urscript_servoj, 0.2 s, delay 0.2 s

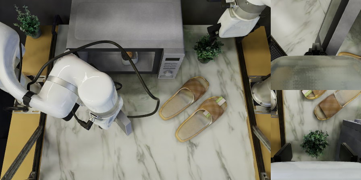R joints -22 -40 -40 1 79 62, 111 -267 276, 0 0 -100, -9 100 0, 88. L joints -22 -9 -62 1 69 -174, -164 133 246, 0 0 -100, 88 -48 0, 0. Camera -321 50 972, 33 0 -94, 0 -100 0
servoj([-0.3815, -0.6962, -0.6914, 0.0090, 1.3765, 1.0898]) # right
rq_move(3) # right
servoj([-0.3858, -0.1546, -1.0749, 0.0138, 1.2073, -3.0355]) # left
rq_move(255) # left

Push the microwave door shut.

rq_move(0) # right
servoj([-0.1593, 0.0374, -1.2902, 0.0096, 1.2298, -3.0379]) # left
